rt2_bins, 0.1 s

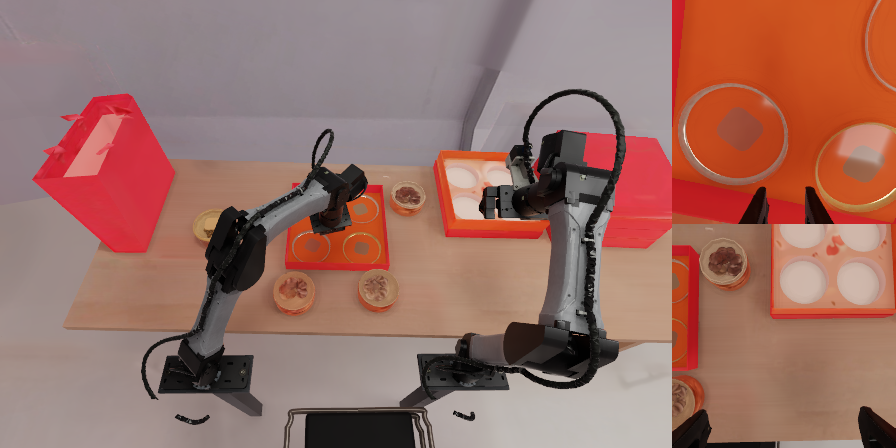R 273 -361 307, 48 -2 -88, -2 -100 2, 93. L 354 17 95, 21 2 -98, 24 -97 3, 25. Camera -177 27 909, 56 -3 -83, -1 -100 3

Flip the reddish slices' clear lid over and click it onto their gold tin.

0 128 128 128 128 128 128 0 128 128 126 128 127 128 184
